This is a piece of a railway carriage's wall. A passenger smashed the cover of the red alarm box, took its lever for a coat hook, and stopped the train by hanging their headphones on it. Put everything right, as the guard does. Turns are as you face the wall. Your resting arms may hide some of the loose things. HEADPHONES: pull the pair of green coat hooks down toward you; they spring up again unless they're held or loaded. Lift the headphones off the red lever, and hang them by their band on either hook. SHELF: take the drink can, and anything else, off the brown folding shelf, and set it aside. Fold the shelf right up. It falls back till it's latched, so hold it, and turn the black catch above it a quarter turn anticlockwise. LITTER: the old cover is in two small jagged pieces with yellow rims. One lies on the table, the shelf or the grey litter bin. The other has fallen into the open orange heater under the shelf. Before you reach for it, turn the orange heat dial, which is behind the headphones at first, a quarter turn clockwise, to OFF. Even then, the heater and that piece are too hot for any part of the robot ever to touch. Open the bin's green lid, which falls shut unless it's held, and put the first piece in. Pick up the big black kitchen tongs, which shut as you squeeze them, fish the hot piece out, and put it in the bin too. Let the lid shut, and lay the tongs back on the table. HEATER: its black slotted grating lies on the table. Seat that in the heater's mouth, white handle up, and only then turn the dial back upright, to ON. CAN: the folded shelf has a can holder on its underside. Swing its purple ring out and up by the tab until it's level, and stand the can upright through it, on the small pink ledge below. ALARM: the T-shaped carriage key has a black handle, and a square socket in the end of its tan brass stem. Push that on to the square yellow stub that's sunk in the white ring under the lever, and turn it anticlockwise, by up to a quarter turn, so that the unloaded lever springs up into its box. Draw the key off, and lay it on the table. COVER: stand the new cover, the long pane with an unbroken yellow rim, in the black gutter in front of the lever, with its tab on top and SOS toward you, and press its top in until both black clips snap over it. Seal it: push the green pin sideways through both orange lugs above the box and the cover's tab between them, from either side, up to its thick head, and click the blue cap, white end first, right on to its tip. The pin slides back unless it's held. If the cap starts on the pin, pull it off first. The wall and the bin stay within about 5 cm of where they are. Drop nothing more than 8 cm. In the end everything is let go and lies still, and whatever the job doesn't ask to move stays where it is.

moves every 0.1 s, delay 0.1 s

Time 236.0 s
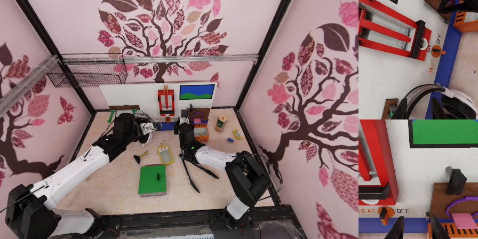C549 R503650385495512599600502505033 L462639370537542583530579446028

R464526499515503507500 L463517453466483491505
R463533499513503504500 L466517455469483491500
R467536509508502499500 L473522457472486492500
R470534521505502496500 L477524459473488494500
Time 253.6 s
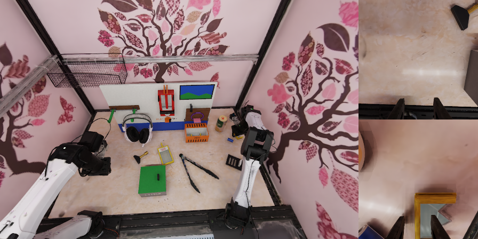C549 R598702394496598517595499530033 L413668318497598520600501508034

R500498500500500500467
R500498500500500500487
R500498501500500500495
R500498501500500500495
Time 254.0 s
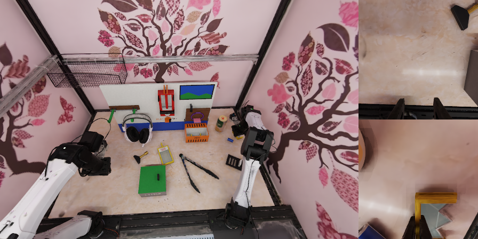C549 R598702394496598517595499530005 L413668318497598520600501508034

R500498501500500500495
R498492495497500501495 L507500500
R496485489495500502495 L515501501501500500500
R498470484495501502495 L533503500
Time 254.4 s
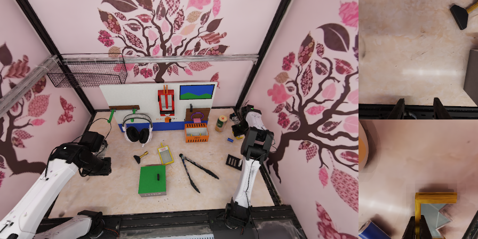C549 R598700393495599516595500530005 L415668318498598520600501507034

R500459481497501503495 L546504501502498499500
R499450475501502503495 L557505500502496499500
R499443470505503503495 L560504502502493498500
R482452461503503505495 L562504502503491499500
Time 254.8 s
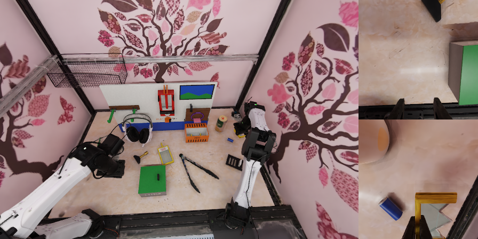C549 R597689389493599514596503529005 L431670316499598518600501500034

R464466457499503508495 L562504502503490499500
R448484458495503510495 L561505500502490500500
R439493461494503511495 L559505500502490500500
R435496463494503511495 L557504500502491500500
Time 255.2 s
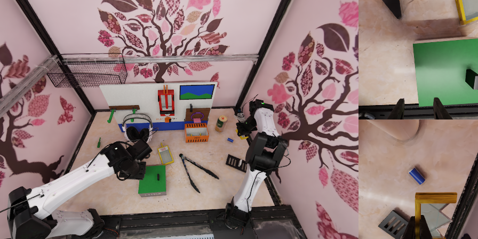C549 R588675375488598516597507525005 L454673315499598517600501500034

R436494464494504510495 L555504500502492500500
R438492465495505509495 L541503502502492500500
R438493465494506509495 L528503502502493500500
R437495465494506510495 L510501503502494501500
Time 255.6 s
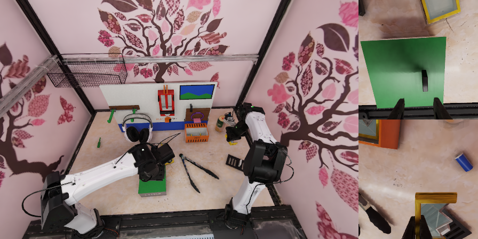C549 R568671363480597511596517523005 L473674314500598518600500503034

R437496466494507511495 L502500503502496502500
R436498469494507511495 L498500504502497502500
R436499472494507510495 L496500504502498502500
R434502477495507510495 L495501504501498502500
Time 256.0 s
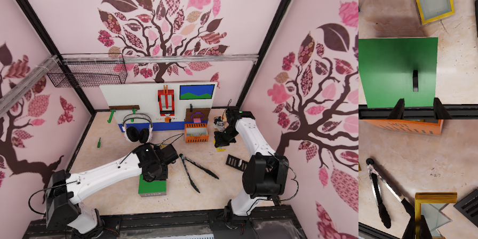C549 R548668352473596508595526520005 L475674315500598518600499506034

R433504481496507510495 L496501503501498502500
R431507486496507510495 L497501502
R429508490496508509495 L497501501
R431514494495508508495 L497501501
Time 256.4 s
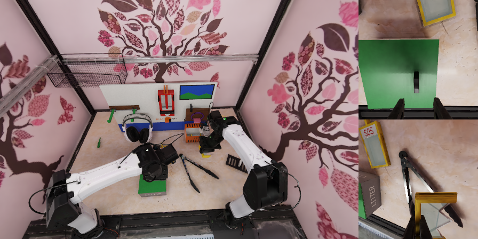C549 R526667343465594504593534517005 L475674315499598519600500507034

R434518496494508507495 L498500500
R452521497492507504495
R467523497491506501495
R484520500493505500495
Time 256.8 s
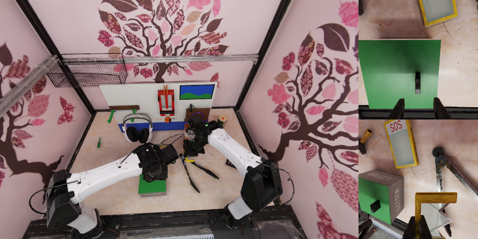C549 R507669338460592500591539512005 L474674315498598520600501507034

R492514503496504500495
R495511504498502500495
R495511503
R495511503
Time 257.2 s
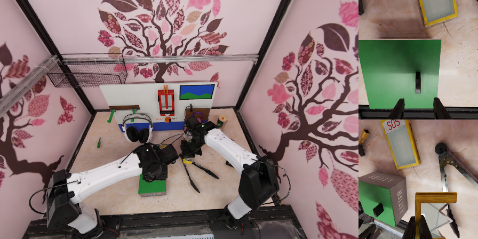C549 R505671338461592499592539507005 L474674315498598519600501507034

R496511503
R496510502
R498507501
R499504500
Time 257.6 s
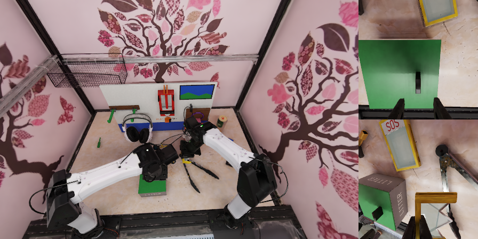C549 R504673339461592498592539506005 L474674315498598519600501507034

R500502499
hold
hold
hold
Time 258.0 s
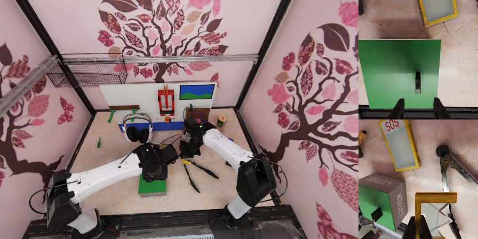C549 R504673339461592498592539506005 L474674315498598520600501507034

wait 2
L505505503501500498500
L510510506503500496500
L509521507503500496500
L505531506502500498500
L498532502500500501500
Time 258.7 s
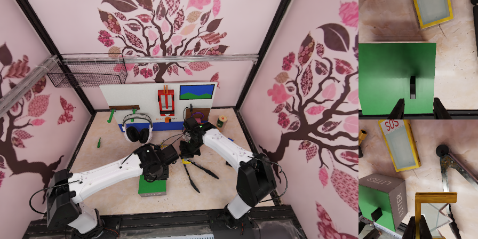C549 R504673339461592498592539506005 L476677316500598521600498507034

L494527500499500503500
L495517500
L496510501
L498506501500500500465
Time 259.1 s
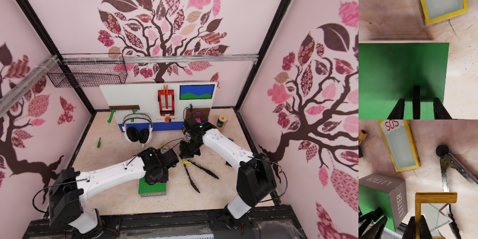C549 R504673339461592498592539506005 L474684316498598519600501507034

L497505501500500500465
L497505501500500500486
L500505501500501500493
L499505500500501500493
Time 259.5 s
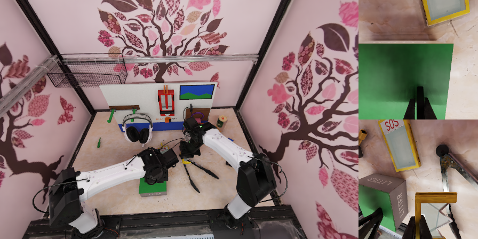C549 R504673339461592498592539506005 L474684316497598520600501508008

L499505500500501500493
L505499504502501492493
L511494507503501484493
L510485508504502474493
L510477509505502467493
L507474509505503464493
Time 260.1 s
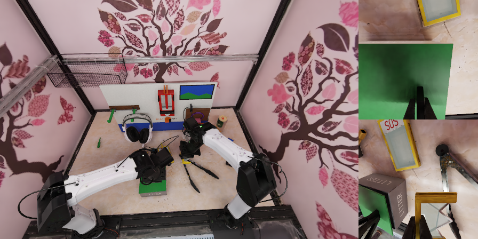C549 R504673339461592498592539506005 L473681316510597521599488508008

L504473509505503465493
R493499498501500501495 L501473508505503465493
R485497495 L499473507505504465493
R471495486 L496473506506504465493
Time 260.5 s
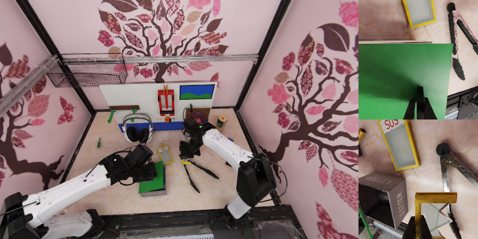C549 R503674338461592497592539507005 L470674316541588524589456508008

R460492481503501502495 L494474505506505466493
R455490477504503502495 L491474504507506466493
R455488478504505502495 L489475503508506466493
R454486481505506503495 L487475502509507466493
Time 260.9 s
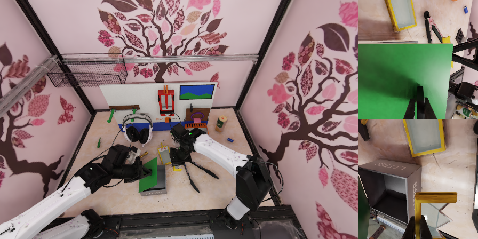C549 R491674328461592493591539510005 L465668317568569527570429507008

R452484484506507504495 L486474501511508466493
R449490492507507506495 L484477501512508467493
R445497500508507508495 L482479499512507468493
R451512509508507508495 L484489495506505474493
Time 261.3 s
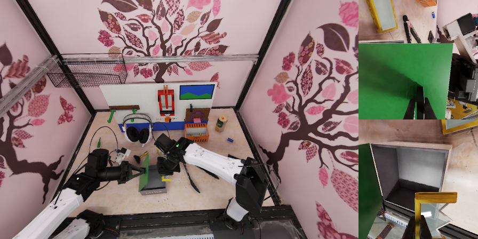C549 R477673316461592493591540510005 L458665317586541529542409505008

R457522514507507507495 L487497492500504481493
R466530515506506506495 L494498493500504489493
R473537513505505503495 L498499494500503494493
R482535509503504500495 L501499495500503497493
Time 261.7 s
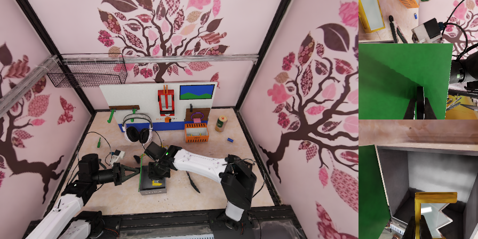C549 R467683315459591495591542508005 L453664316593524529524403503008

R488528506502503499495 L502499495500503498493
R492513507503503500495 L502500495500503498493
R494503509504502501495 L502499495500503498493
R494499510505502502495 L502499495500503498493
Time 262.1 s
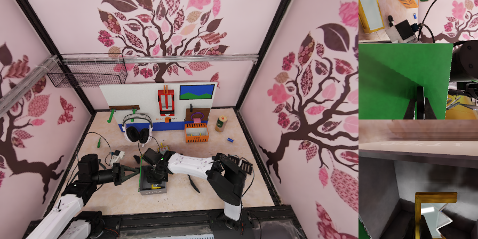C549 R465693314462592493592538506005 L453664316593524529524403503008

R494498510505502502495 L502499495500503498493
R494498510505502502495 L502499495
R495498509504502502495 L502499495
R496499507504501502495 L501500496
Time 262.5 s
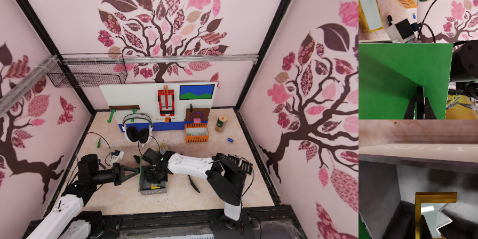C549 R464692314461592495592539506005 L453663316593523529523403503008

R497499505 L501500497
R498500503 L501500497
L501499497
L501499497
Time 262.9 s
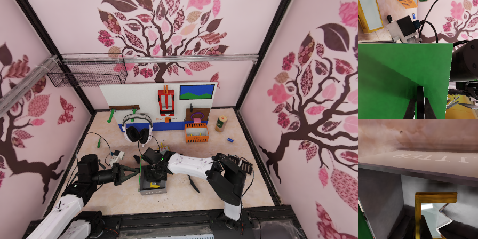C549 R463692316460592498591540506005 L453663316593522529523403503008

L501499497
L501500497
L501500498
L501500498
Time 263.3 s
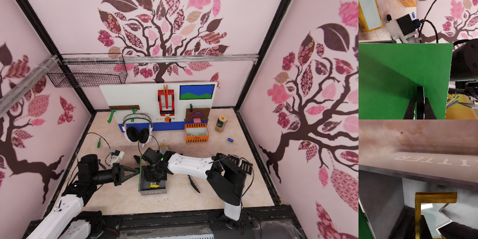C549 R463692316460591498591540506005 L453663316593522528522403503008

hold
hold
hold
hold
R501500500499500499519
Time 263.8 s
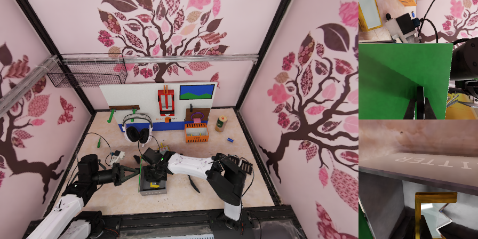C549 R463692316460591498591540506005 L453663316594522528522402503008

R501500500499500499519
R501500500499500499515
hold
hold
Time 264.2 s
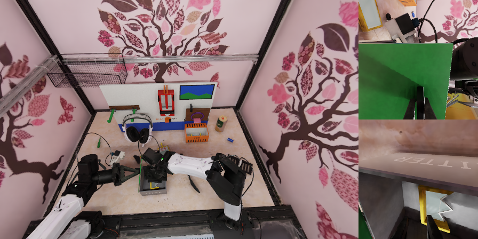C549 R463693316460592498591540506023 L453663316594522528522402503008

hold
R509493498498500497500
R517487494497500495500
R525472494497500495500
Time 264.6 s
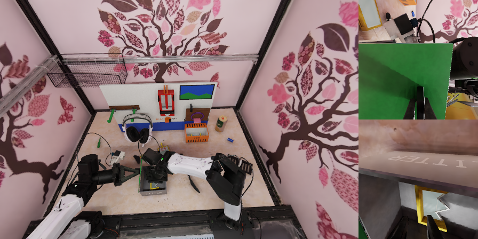C549 R465693315463593496593537506023 L453663316594522527522402502008

R530456493497500496500
R530441498499499499500
R530435501
R539458510502490497515
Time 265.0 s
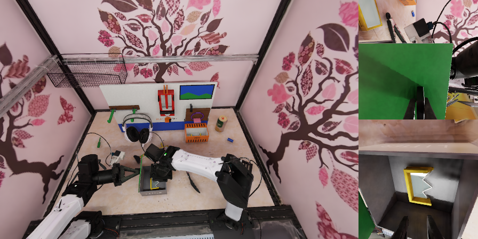C549 R472683315467594494594533503023 L453663316594522527522402502008

R550482519503483492515
R558504528505476487523
R559513532507472486516
R556518536509469485523
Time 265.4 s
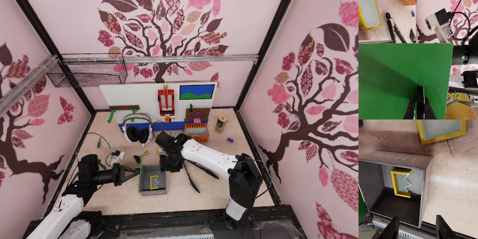C549 R486677323474596494595527514049 L453663316594522527522402502008

R555522539510467485515
R556522538510468484522
R557522536509468483515
R547518525506473485513
